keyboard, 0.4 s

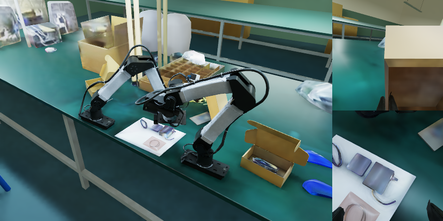R 16 654 923, 3 72 70, 100 -1 -4, 91. L 224 658 1198, 95 -9 29, 26 -24 -94, 3. Camera 785, 0 55 84, 100 0 0

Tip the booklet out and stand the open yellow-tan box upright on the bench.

L> a1 r2 x2
